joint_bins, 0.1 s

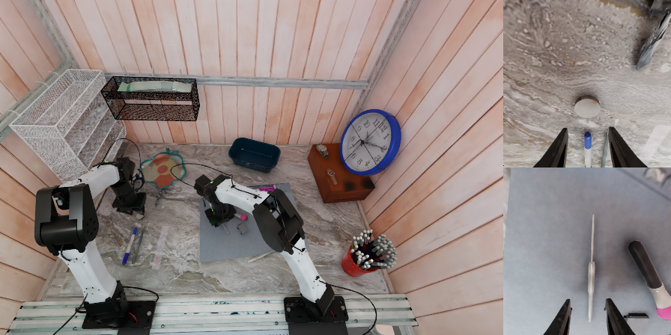R joints 47 130 102 -62 0 16, 301 11 27, 1 0 -100, 50 -86 0, 34. L joints 7 111 78 -60 0 8, 337 345 44, -7 0 -100, -1 -100 0, 41. Camera -105 -59 853, 64 -5 -77, -3 -100 4

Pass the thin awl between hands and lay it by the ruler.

128 128 128 128 128 128 92 128 128 130 125 128 128 112
